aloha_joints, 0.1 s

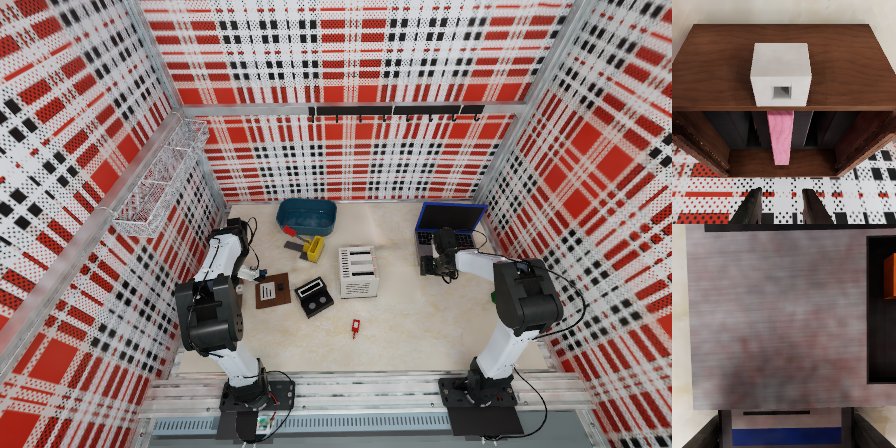R joints 7 103 57 -20 5 10, 391 -273 18, 42 -3 -91, -8 -100 0, 70. L joints 11 97 74 -65 -31 94, 289 443 122, -5 50 -86, -99 -12 -1, 24. Camera -138 87 896, 65 -1 -76, -1 -100 0
[0.186, 1.688, 1.293, -1.133, -0.541, 1.632, 0.26, 0.114, 1.799, 0.997, -0.345, 0.090, 0.179, 0.77]

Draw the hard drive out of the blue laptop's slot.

[0.186, 1.688, 1.293, -1.133, -0.541, 1.632, 0.25, 0.142, 1.718, 0.915, -0.419, 0.101, 0.215, 0.32]
